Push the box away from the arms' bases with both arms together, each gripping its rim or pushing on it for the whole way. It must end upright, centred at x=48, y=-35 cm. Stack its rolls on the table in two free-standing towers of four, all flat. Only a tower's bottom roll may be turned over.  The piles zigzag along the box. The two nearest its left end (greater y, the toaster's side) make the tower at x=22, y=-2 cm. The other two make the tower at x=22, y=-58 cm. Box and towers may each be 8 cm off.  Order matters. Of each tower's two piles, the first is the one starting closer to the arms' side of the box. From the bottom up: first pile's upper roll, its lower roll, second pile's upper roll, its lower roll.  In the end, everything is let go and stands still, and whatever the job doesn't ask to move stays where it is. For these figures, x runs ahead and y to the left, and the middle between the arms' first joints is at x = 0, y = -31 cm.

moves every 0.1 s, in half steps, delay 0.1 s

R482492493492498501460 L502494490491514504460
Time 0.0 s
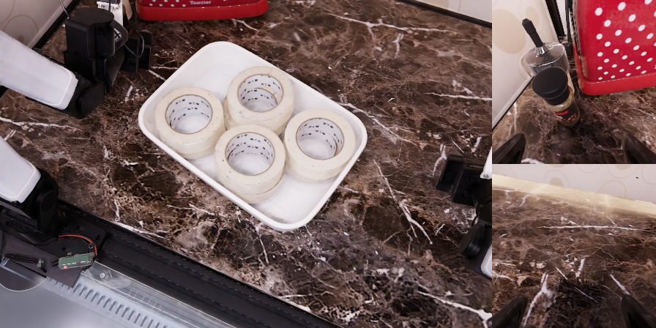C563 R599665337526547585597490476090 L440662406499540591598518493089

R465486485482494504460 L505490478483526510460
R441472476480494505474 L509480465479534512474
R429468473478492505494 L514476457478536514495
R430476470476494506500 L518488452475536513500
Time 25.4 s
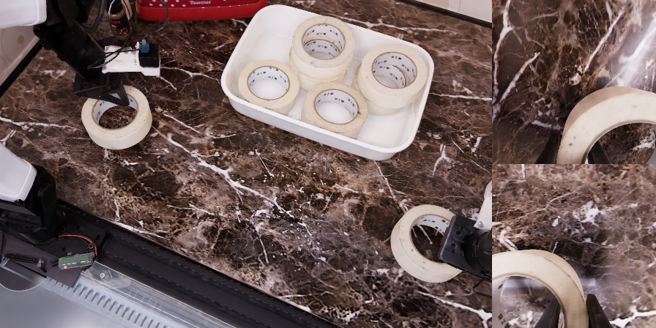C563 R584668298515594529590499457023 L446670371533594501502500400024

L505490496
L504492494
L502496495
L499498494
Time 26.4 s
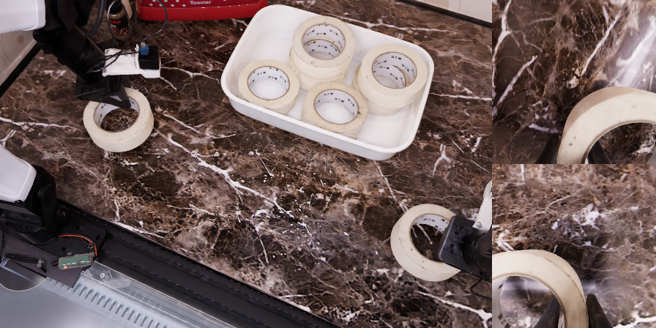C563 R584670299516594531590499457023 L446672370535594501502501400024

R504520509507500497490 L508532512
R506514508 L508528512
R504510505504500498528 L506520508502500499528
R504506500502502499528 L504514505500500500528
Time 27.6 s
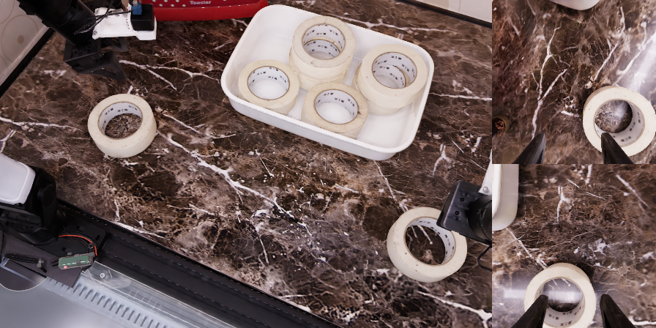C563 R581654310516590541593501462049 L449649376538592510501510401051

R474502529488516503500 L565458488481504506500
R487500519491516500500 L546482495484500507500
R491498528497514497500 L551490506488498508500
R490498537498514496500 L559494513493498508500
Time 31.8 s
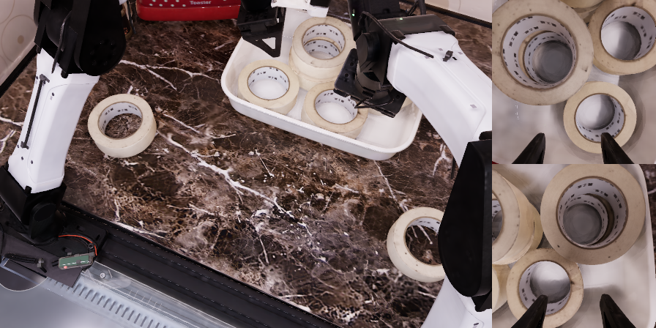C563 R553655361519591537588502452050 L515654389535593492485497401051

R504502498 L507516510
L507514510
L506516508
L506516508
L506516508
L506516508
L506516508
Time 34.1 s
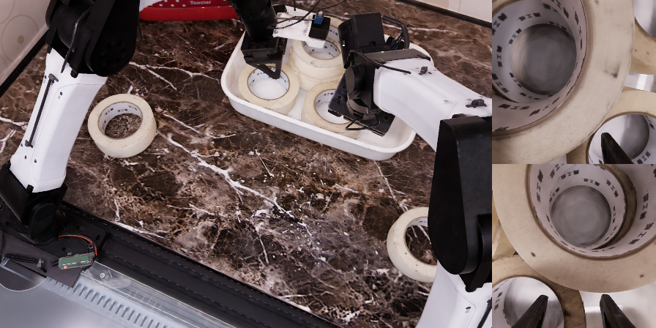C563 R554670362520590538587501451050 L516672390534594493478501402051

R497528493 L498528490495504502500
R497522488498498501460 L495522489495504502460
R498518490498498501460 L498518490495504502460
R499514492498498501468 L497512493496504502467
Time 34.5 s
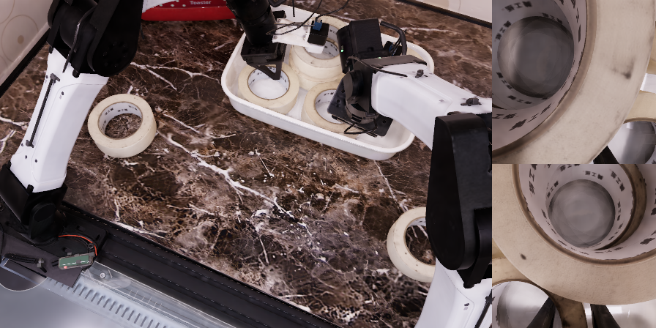C563 R553673362520590538588501452028 L516674390534594492477500403028

R500514489498502501475 L498512496498502501477
R500514489498502501475 L498512496498500501477
R500514489498502501475 L498512496498500501477
R502496479494502501490 L491492489494500505490
R503478468488502499490 L483472481491500509490
R503434472489504500490 L486426482492500506490
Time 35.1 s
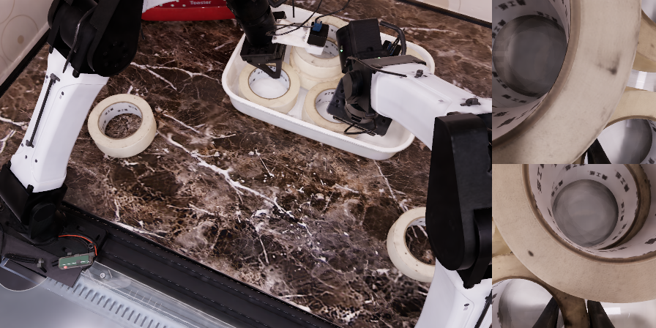C563 R553673362520590538588501453025 L516674390533594492477500403023

R503390477491502500490 L491386489495500504490
R506358475498502501490 L488360492498500501490
R510338474507500501490 L480352489499500498490
R522364451510500502490 L447390475
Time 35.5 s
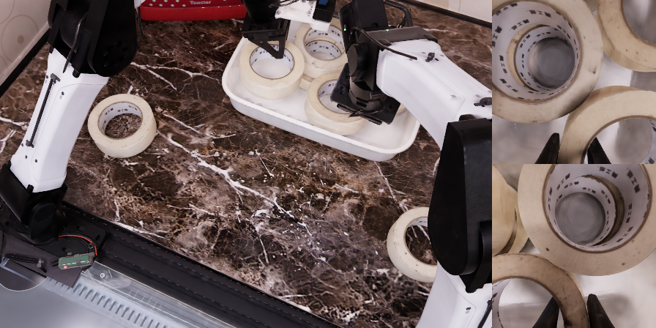C563 R554658360520592534588498452025 L517655391534594493477501403023

R533400431507500501490 L422418467495502502490
R535436421 L411434463495502502490
R540470412 L404444466
R538488413 L408454471
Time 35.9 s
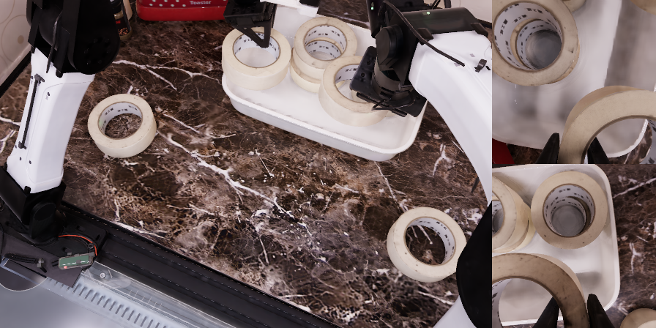C563 R558645351521591536587499451025 L506648387531595490477497403023

R535494412 L409466468501502493490
R533496417504496505490 L416476474505504491490
R531496423509494505490 L420482477504504489490
R531500427509494505490 L421488476506504489490
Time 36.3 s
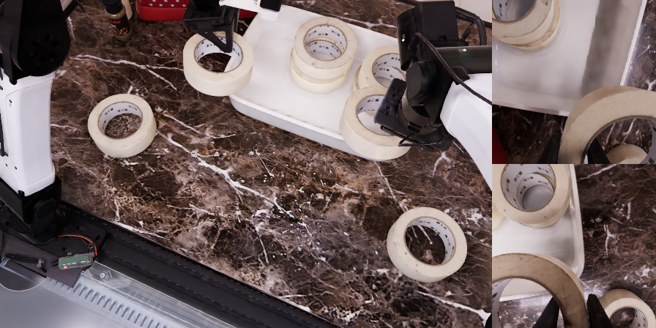C563 R565646338522592533586497450025 L492648382529595489478496403023

R529504432511492504490 L423492475506504489490
R528506435511492504490 L423496475506506489490
R526508436511492504490 L425498474506506489490
R526512436511492504490 L426504476504506489490
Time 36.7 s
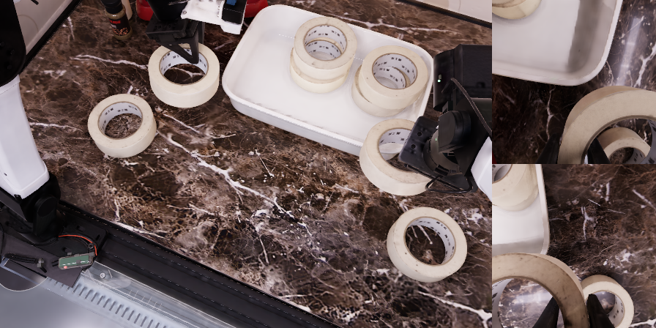C563 R571649324522592532586497449025 L478651378529595490479496402023

R527514438511490504490 L427508474504506489490
R525518438511490504490 L427510474504506489490
R523522444510490502490 L430512472504506489490
R518522452510488502490 L438510475504506489490
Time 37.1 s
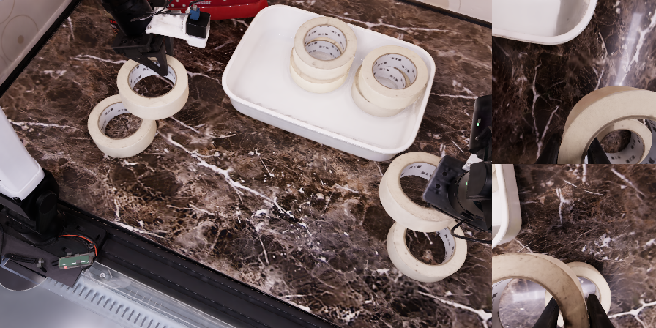C563 R579653310522592532585498447025 L463656375530595490479497402023

R512520464510488502490 L450508476504506489490
R510516474512488501490 L462506480504506489490
R505512482512488501490 L469502481503506492490
R502510490512488501490 L477498482503506492490
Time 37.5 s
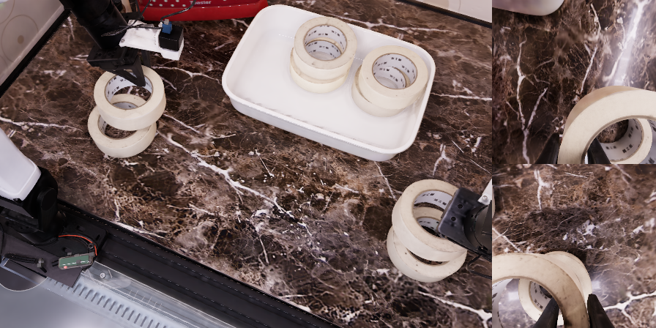C563 R582656302522592532585498448025 L455659373531595491478498402023

R500508496512488501490 L482496484503506492490
R499508498512490501490 L484496483501504493490
R499506498512490501490 L486494482501504493490
R497506499512492501490 L486494482501502493490
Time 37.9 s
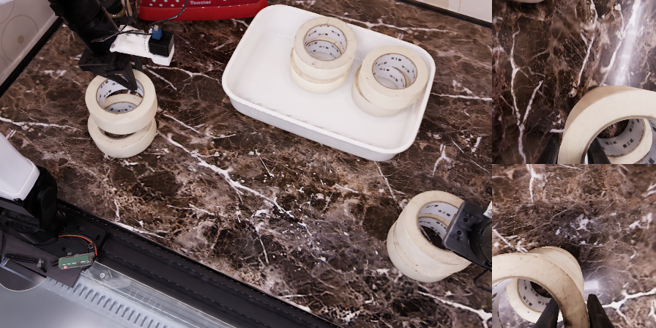C563 R584658299521592532586498449025 L452660372531595491477499403023

R498506501512492501490 L485494481499502492490
R498506501512492501490 L487494482499502492490
R497504503512492501490 L493494484499502494490
R495500509512492501490 L498492481499502494490
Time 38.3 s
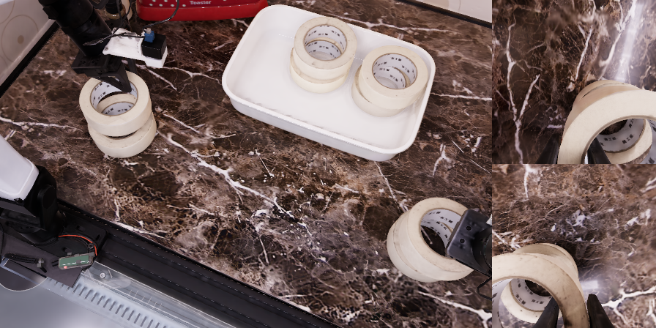C563 R584659297521592532586498449025 L449661372531595492477499403023

R492498512512492501490 L502490484499502494490
R493498514512494501490 L502488484499500494490
R492498512512494501490 L502488486499500494490
R492498512512494501490 L502488484499500494490
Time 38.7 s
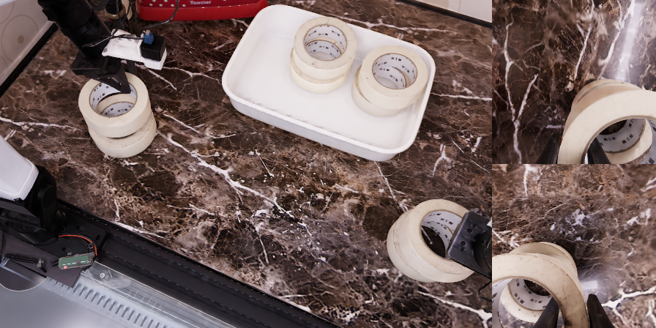C563 R584659297521592533586499450025 L449662372531595492476499403023

R492498512512494501490 L502488484499500494490
R492498512512494501490 L502488484499500494490
R494498511511494500490 L502488484499500494490
R496498511509496500490 L502490484498500495490
R497498508504498500490 L501490487498500495490
R499500507 L501492488498500495490
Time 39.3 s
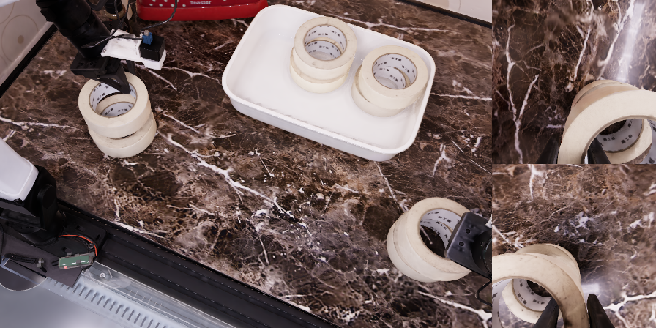C563 R584659297520591536587500451025 L449661372532594493476500403023

R498500505 L499492487
R500500504 L499494487
R500500504 L499494487
R500500504 L501494487
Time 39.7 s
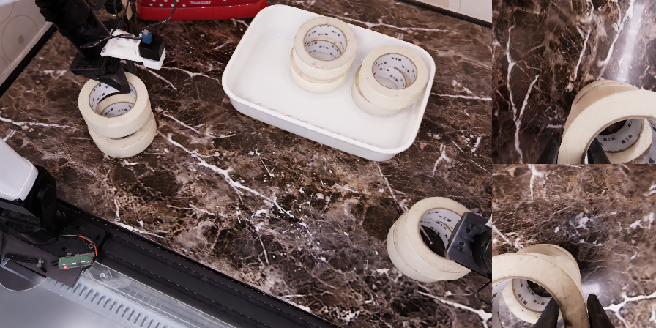C563 R584659298520591536587500451025 L449661371532594493476500403023

R500500504 L501492488
R500500504 L501492488
R500500504 L501492488
R500500504 L501492488
R500500504 L501492488
R500500504 L501492488
L500494489
L498498490
L499500492
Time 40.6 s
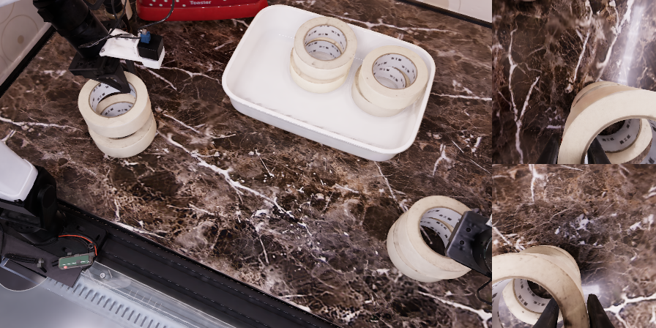C563 R584659298520591537587500451025 L449660371534594493476501403023

L499500494
L499500494
L499500494
R504516509503500501490 L501518493
R511530519 L504534489
R509538516 L506544493
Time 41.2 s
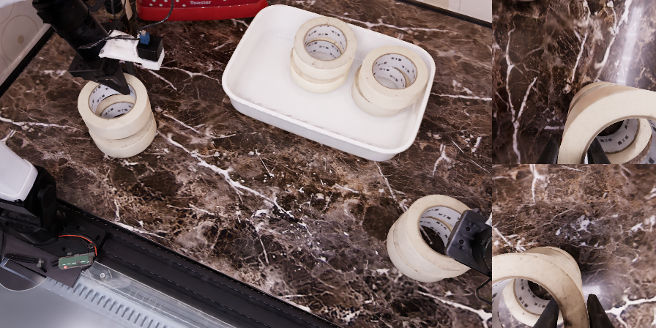C563 R584660299519591537587501451025 L449661370534594492476500403023

R507534515 L505542502
R507518510506500495490 L507532510
R506512508505500496490 L507528510
R503510503501500497526 L506522508500500500528
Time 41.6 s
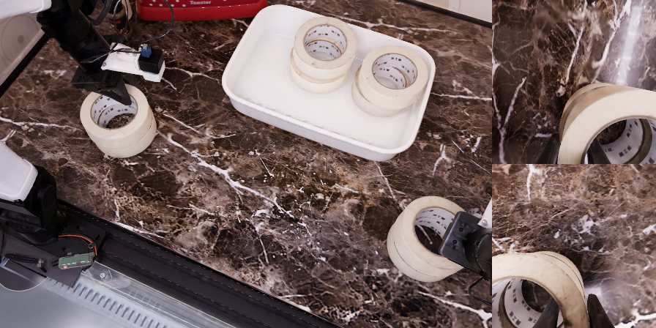C563 R585665301519590538588502452025 L449666369534594492476501403023

R503508497499500498526 L504516505498500501528
R502488495497500499523 L503494503496500502524
R501470493 L503472503
R497436499 L509432505
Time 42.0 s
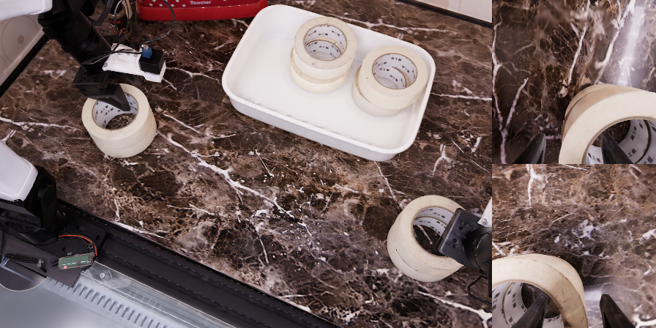C563 R585665301520590539588502452049 L449666369535593493476501403050

R494404507 L515398509
R484402529500484500500 L541392514497486499500
R472418541498468501500 L564402515496472495500
R464460547493462503500 L579440515493464494500
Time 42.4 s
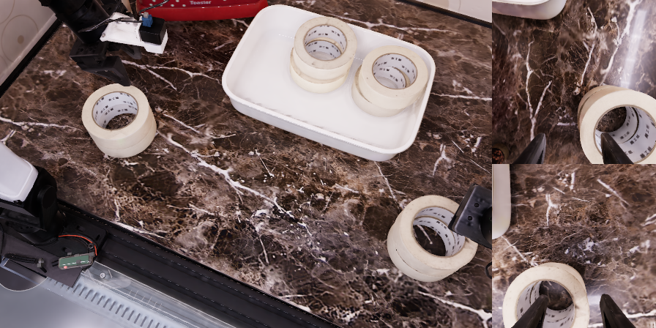C563 R585649308519587545590503457049 L455649374537593497479505402050

R461486550493458503500 L582468522491460495500
R463496549495460502500 L577486529493460494500
R466498557498460501500 L581500543496460495500
R469494569504460500500 L585508554499460494500
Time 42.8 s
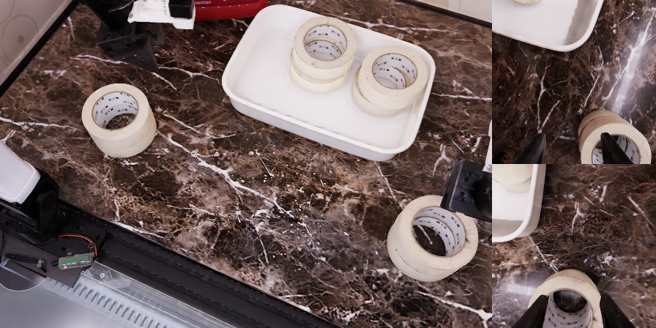C563 R580649316509589544596504473049 L466644374540592498492502400050

R472494574508460499500 L585508558504462494500
R473494576510460498500 L588510564506460495500
R472494578510458498500 L587508568508458494500
R472492578510458498500 L588510570508460494500
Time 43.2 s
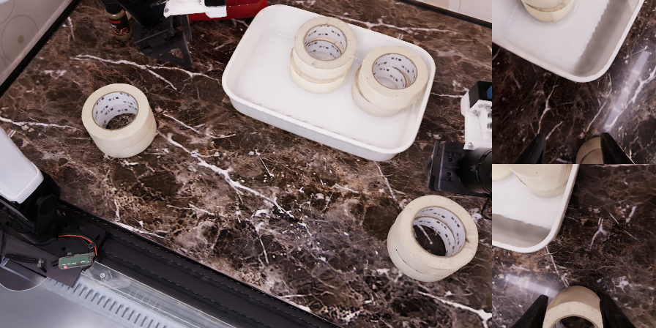C563 R575651327498589546600505494049 L480646378543590503509499400050

R470492579510458498500 L589512572510458493500
R469492577510458498500 L592510573511458495500
R468492576511458500500 L590508569513460494500
R468492576511458500500 L591508571512460492500
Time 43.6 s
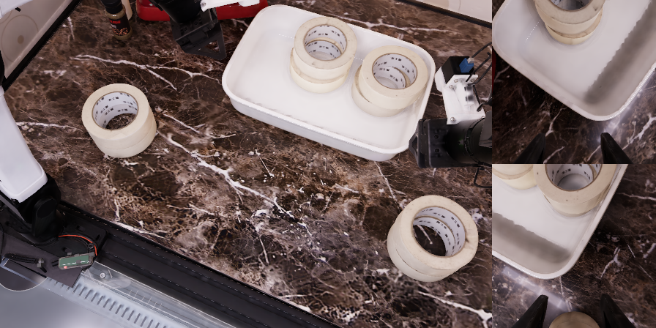C563 R572651338490587548599506511049 L491647383544589509522499403050

R466492576509458500500 L591508571512458492500
R466492572509458500500 L589508572512458492500
R465494573509456500500 L593508570514458492500
R463496569506456499500 L593506570514458492500
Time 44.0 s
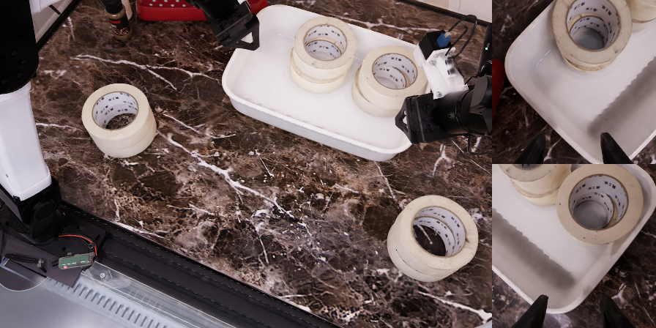C563 R568651351479585548595505532049 L505649390544588517539499408050

R462496567506458499500 L592506568512460492500
R461498559503458501500 L588506566512460492500
R464500547501462502500 L578506562512462492500
R468502536499466503500 L567508556513466494500
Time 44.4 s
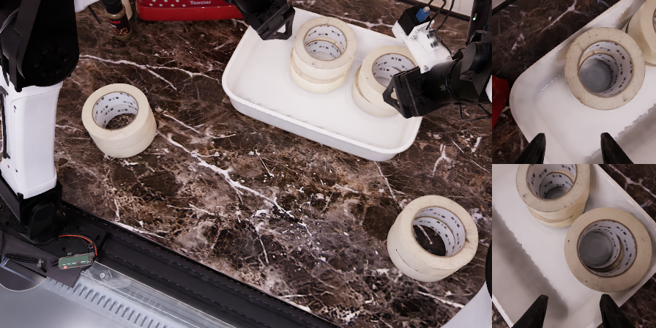C563 R564651363472583548588502547049 L517649395544587524551499414050

R469506525496470502500 L557508549511470495500
R472506517495474502500 L548506544511474495500
R474506511495474502500 L541508538509474496500
R478506505495476502500 L535510535510476498500
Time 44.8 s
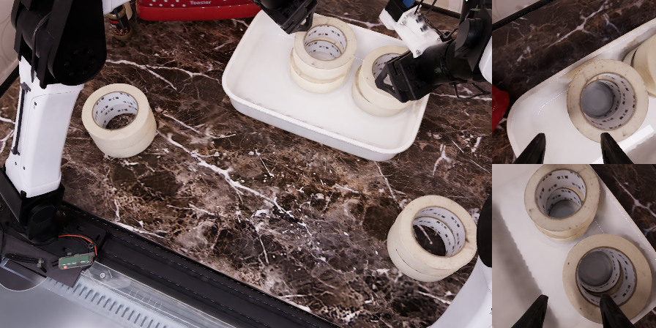C563 R562650370467582547582501558049 L524649399543585530559498420050

R479508503495476502500 L532512532510476498500
R480508500495478502500 L528514529508478499500
R480508500493478503500 L528514529508478499500
R480508500494478505500 L528512529508478499500
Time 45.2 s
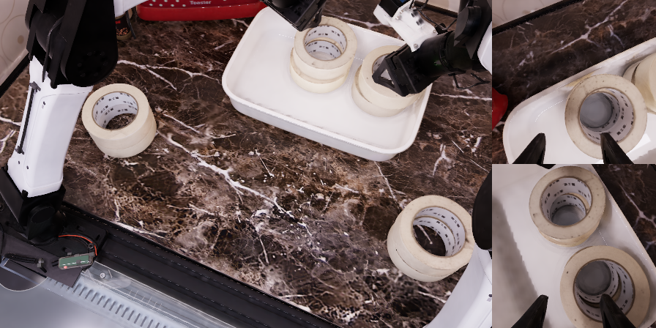C563 R560650373462582544576499565049 L528649401542584534566497425050

R481508497494480505500 L525512526509480500500
R483510492493484503500 L519514522509484500500
R485510487493490503500 L513514520508488503500
R488508488493492503500 L510516522508490503500
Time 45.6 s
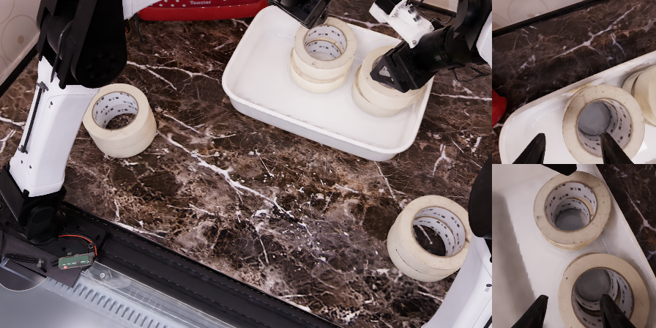C563 R559650374460581542572499570049 L530648402542583537569497428050

R488508488493494503500 L510516522508492503500
R488508488493494503500 L511516519508492503500
R488508488491496504500 L511516519508492503500
R488508488491496504500 L511516519510492502500
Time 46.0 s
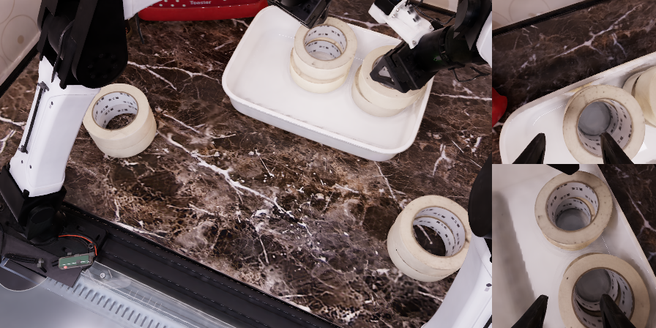C563 R559650374460581542571499571049 L530648402541583537570497429050

R489508490491496504500 L511516519510492502500
R489506490493496503500 L512516521510494502500
R489506490493496503500 L513516518509494500500
R489508490493496503500 L513516518509494500500
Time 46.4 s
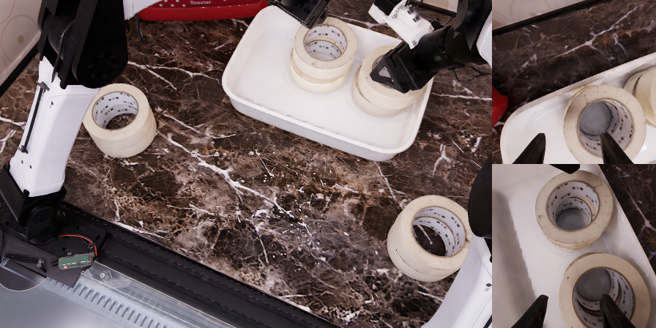C563 R559650374459581542571499571049 L530649402541584537570497429050

R489508490493496503500 L513516518509494500500
R489508490493496503500 L513516518509494500500
R489508490493496503500 L513516518509494500500
R489508490493496503500 L512516517507494501500
R490506491493496503500 L508514512505496502500
R493506494495496502500 L504506509
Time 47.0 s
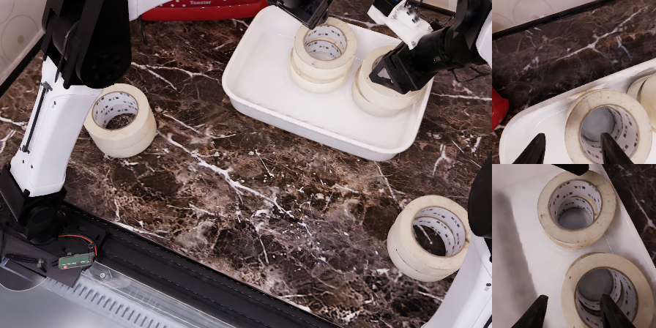C563 R559651373459582540570501571049 L531651404540583540571499430050

R496502495 L503494507
R497500497 L503492507
L504492505
L504492505
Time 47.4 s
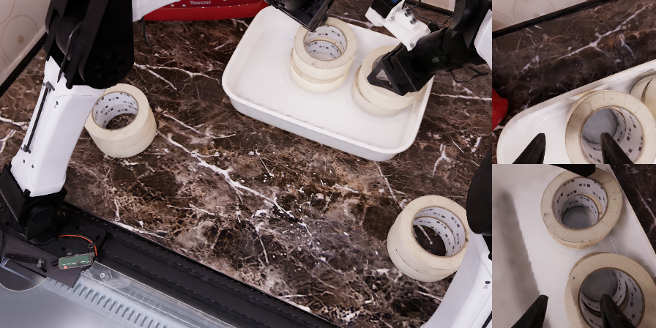C563 R558651372458582538570502572049 L531651404539583540572500430050

L504492505
L504492505
L504492505
L504492505
L504494505
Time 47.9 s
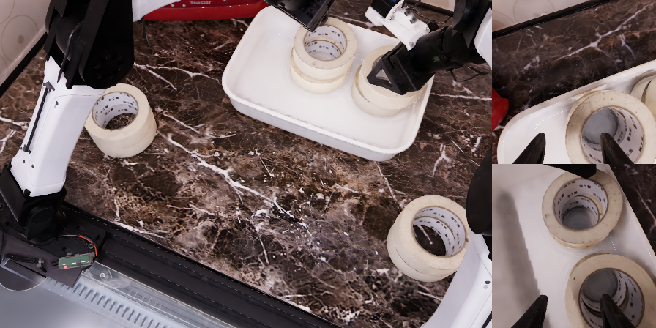C563 R558651373457582538569502572049 L531651404539583540572500431050

L504494505
L503496503
L503496501
L503498501
R501516506504500500500 L511514506503500497500
R499530513508500499500 L519530509505500491500
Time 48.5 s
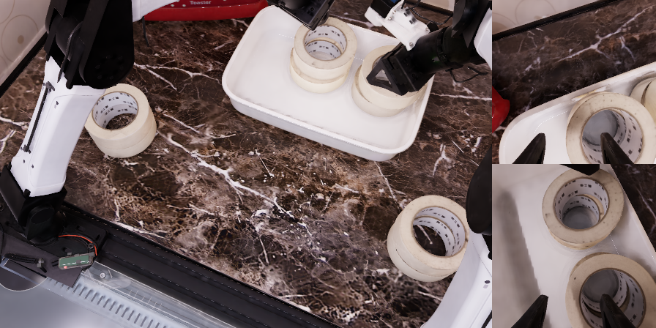C563 R558651373457582538569503572049 L531651405539582541572501431050

R499550512508500499500 L516554506504500494500
R500566504 L504576500
R501562502500502500500 L499574498
R503552501 L497562497498500501500
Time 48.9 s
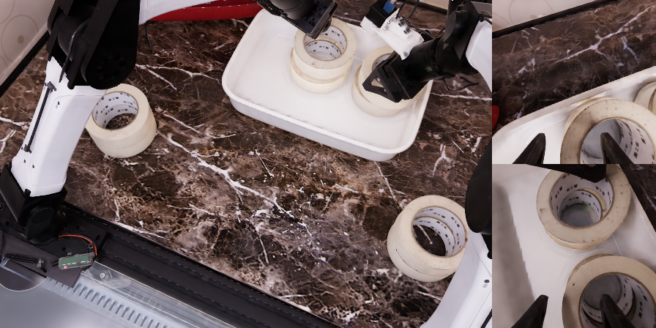C563 R557659373457582539569502572049 L532660405540581542572500431050

R502536499500502500500 L497542497499500503500
R501526493498502501500 L494530496497500503500
R501520493498502501460 L493522494497500503460
R501516493498502501460 L493520494497500503460
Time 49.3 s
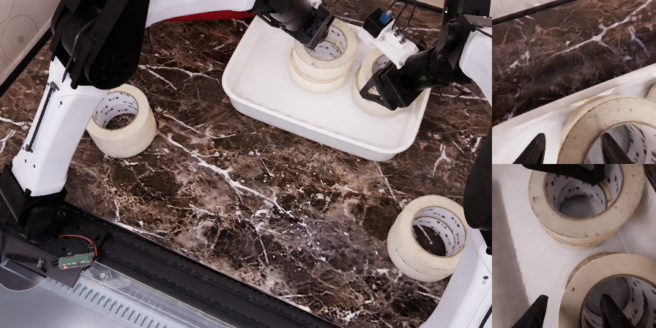C563 R557662373457582539569502572031 L533663405540581542572500431032

R501516493498502501468 L493520494497500503468
R501516493497502499477 L491514500499498503475
R501516493496502500477 L490512502499498503475
R501516493498502501477 L490512502499498503475
